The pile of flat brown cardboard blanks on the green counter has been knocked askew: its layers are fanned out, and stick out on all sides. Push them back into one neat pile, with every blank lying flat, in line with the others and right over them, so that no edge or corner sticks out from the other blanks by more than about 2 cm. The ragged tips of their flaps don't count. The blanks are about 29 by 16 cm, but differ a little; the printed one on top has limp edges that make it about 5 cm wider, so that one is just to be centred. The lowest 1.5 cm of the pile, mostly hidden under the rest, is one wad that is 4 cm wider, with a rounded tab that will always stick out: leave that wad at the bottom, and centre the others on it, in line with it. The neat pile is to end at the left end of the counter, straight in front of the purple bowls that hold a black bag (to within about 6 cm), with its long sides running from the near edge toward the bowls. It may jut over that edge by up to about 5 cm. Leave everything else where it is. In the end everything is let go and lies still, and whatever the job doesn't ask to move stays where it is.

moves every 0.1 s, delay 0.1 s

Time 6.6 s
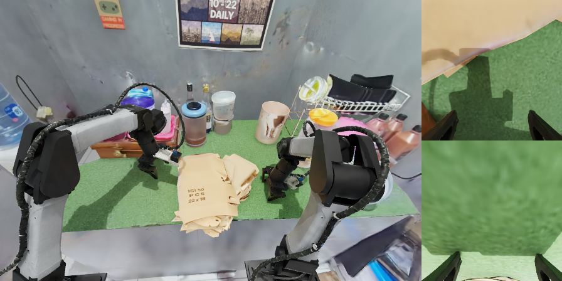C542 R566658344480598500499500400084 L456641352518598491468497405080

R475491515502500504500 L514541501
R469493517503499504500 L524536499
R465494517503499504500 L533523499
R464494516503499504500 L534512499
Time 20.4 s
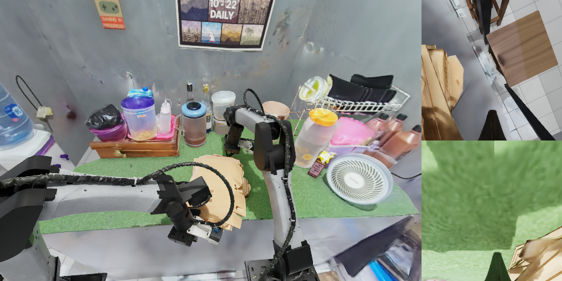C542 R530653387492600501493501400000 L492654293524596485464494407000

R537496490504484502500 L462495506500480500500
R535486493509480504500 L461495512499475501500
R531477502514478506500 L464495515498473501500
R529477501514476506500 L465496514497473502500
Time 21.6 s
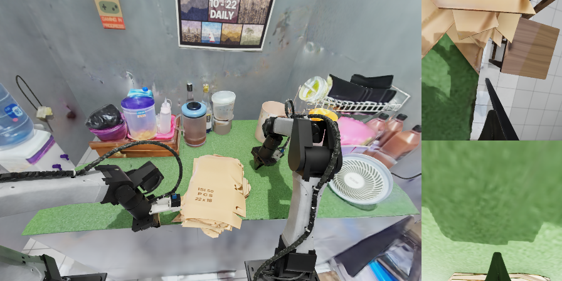C542 R560655369480598499538507408000 L462651304526596490528482406000

R510484481514482503500 L478499523493483502500
R508484481516481502500 L488499524493484502500
R503486483515483502500 L493498521494486501500
R498487485515481501500 L498498526494483502500
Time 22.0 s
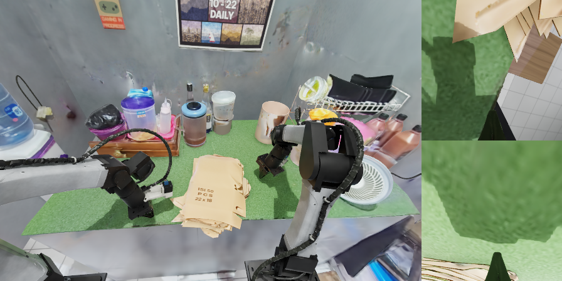C542 R563655357476597500550512414000 L456652313526596488544478413000

R494489486515480500500 L503498531493480503500
R494491492513483500500 L505499526494484503500
R493493491513483499500 L504500528494482503500
R491495490514482499500 L503501529493480505500
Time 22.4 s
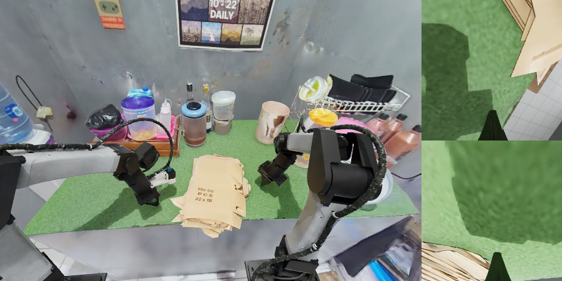C542 R562654348474597501562518423000 L458652323526596488557474422000

R491496489512483499500 L503501528494482505500
R491496492513482499500 L503502528494480505500
R492498498514481499500 L501503524493478506500
R494498502512484499500 L498503517494481505500
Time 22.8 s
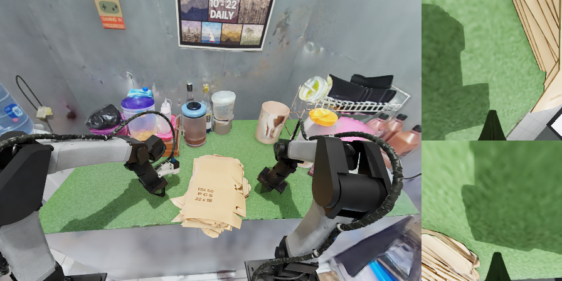C542 R560656341474597502572521434000 L463652332526596487569472434000

R493498507512484499500 L501507513494480505500
R492497513512485499500 L502508508494480505500
R492498511512486499500 L504508508494482505500
R494498511510490499500 L504509506495483505500
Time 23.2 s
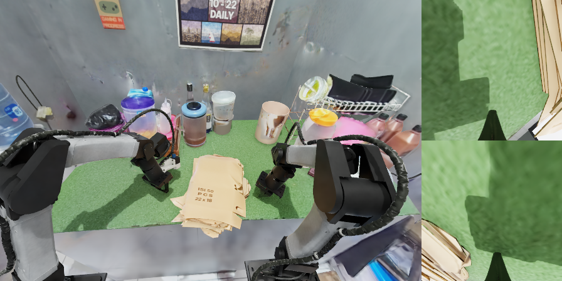C542 R558658339474596502580523444000 L465654337526595485581470449000

R496498513510493499500 L504509502496485504500
R497497514509494499500 L503509499497486504500
R497498513509495500500 L503508501498488503500
R498500512508496500500 L502509501499489503500
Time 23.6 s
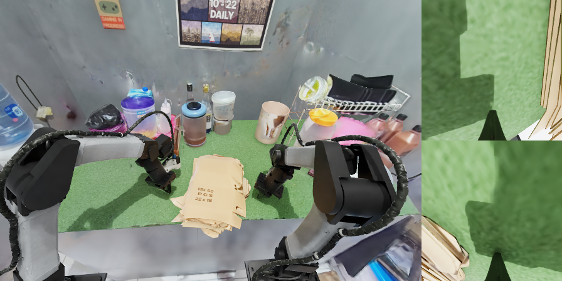C542 R557659338474596502583523449000 L467656338526595484587470461000

R498502512508496500500 L500511500499490503500
R498504512508497500500 L500512499498490503500
R498504512507497500500 L498511498498492504500
R498504512507497500500 L496511497498494504500
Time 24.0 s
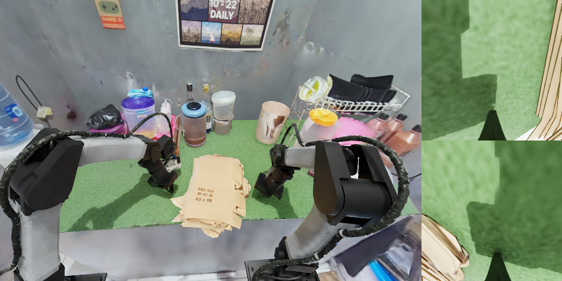C542 R557659338474596502583524450000 L469658339527595485590469469000

R498504512507497500500 L495508497499497503500
R498504512507497500500 L495506498500498503500
R498504512507497500500 L494505498500498503500
R498504512507497500500 L494505497500498503500
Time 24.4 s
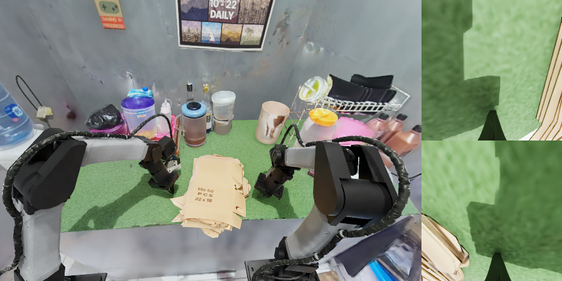C542 R557659338474596503583524450000 L470659339527595485591470472000

R498504512507497500500 L495505497500499503500
R498504512507497500500 L496503498
R498504512507497500500 L497502499
R498504512507497500500 L498502498
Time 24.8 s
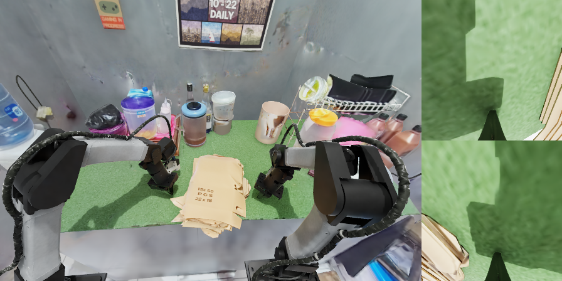C542 R557659338474596503583524450000 L469660338526595485592471473000

R496500511507497500500 L501499499
R494495511507497500500 L505496500
R492493511507497500500 L509494499
R490491512506497500500 L514493498500500501500
R488493513506499500500 L520494497499497500500
R487494515506500500500 L523497497499495500500
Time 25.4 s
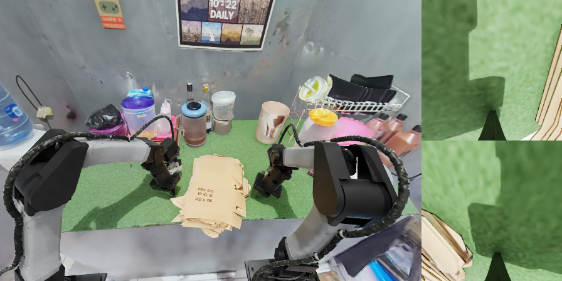C542 R555659339474596503584524452000 L472659337525596485592472473000

R486496518506501500500 L526499495498492501500
R485497520506502500500 L529500495498491501500
R486499522506501500500 L530500496498489500500
R487498524506500500500 L529502495498488500500
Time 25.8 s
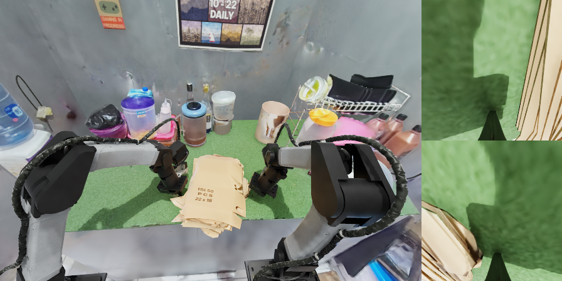C542 R551659339474596503584524451000 L480660334524596484594473478000

R490497525506497500500 L524504492499487500500
R493499526506493500500 L523504490499486500500
R495497527506490500500 L523503485499486499500
R496497526506488500500 L526502480499487497500
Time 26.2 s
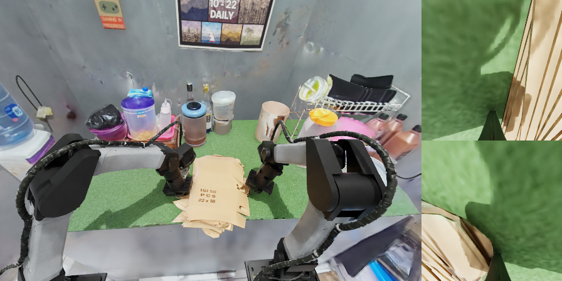C542 R549659343474596502585524452000 L484660333522597487597476491000

R497499523506488500500 L527502479498490495500
R497498520506488500500 L526499479497492495500
R497498518505489500500 L523499481497494495500
R496498519506491501500 L524498480497496494500
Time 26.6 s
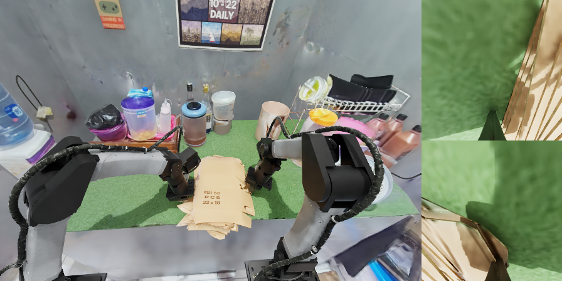C542 R549659346474597499588524460000 L487660331521597492598479503000

R496498520507492501500 L525498479497497493500
R495496520507493502500 L524497480497499493500
R494496521507493502500 L525497480497499492500
R494496522507493503500 L527496479496499492500
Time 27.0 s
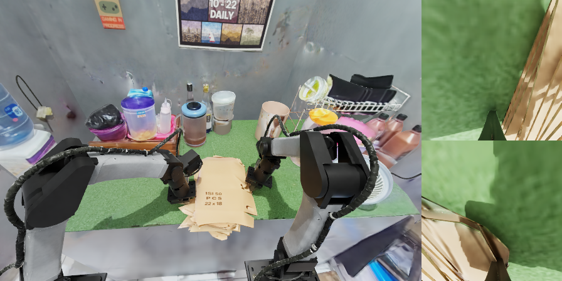C542 R549659346475597496591522465000 L487660329520598494598480509000

R493496522508494503500 L526496480496500491500
R492496521508495503500 L525496482496502491500
R492495520508496503500 L524494484496503491500
R491495520508497504500 L523494485497504491500
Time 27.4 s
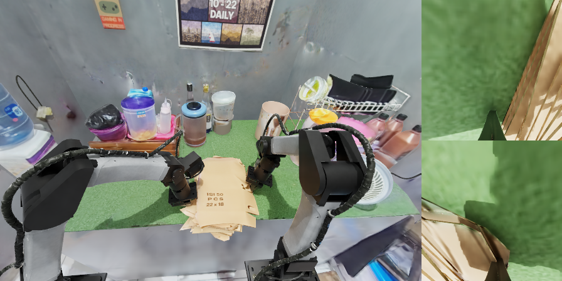C542 R550659347476597495592521467000 L488660328520598495597481513000

R491495520508497504500 L523493485497504491500
R500500500500500500500 L500500500500500500500
hold
hold
